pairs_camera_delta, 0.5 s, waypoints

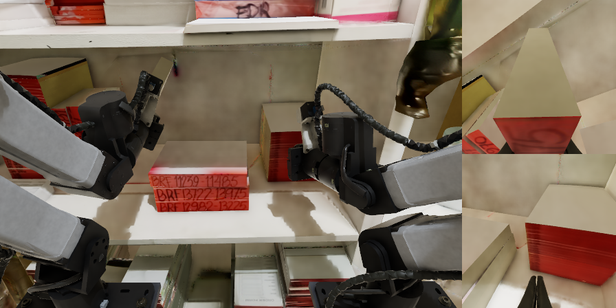R 142 -4 596, -23 -22 95, 97 -13 21, 3. L -195 -96 599, -5 -55 84, 87 39 30, 32. Camera 424, -1 -87 -49

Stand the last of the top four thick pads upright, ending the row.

R: position x=+0 y=+0 z=+0 grip=+1 | L: position x=-89 y=-47 z=+44 rotation rx=-0.7 ry=+13.0 rz=-19.0 grip=-32
